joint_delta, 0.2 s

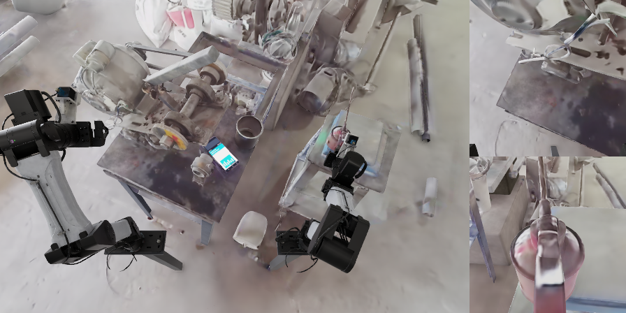R joints -28 65 19 25 -8 -3, 320 -449 138, 89 -30 -36, -32 -95 -1, 16. L joints 24 70 105 -88 16 19, 238 368 366, 63 -1 -78, 0 -100 1, 95. Camera -171 -41 978, 48 -1 -88, 0 -100 1

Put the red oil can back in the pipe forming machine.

R538400475393469487484
